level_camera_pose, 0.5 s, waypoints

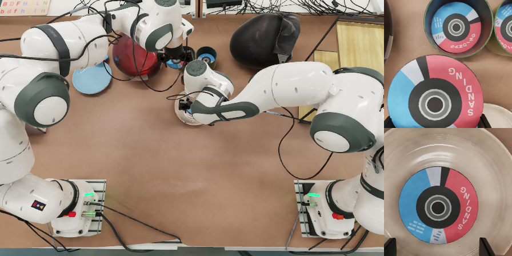R 1 991 421, 0 100 0, 100 0 4, 89. L -83 879 593, 2 100 2, 100 -2 -2, 88. Camera 1038, -2 95 32, 100 2 0
R500748355500600500600500504089 L479720398502600502600498498088

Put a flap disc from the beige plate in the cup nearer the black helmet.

L486728405499600503600501502071
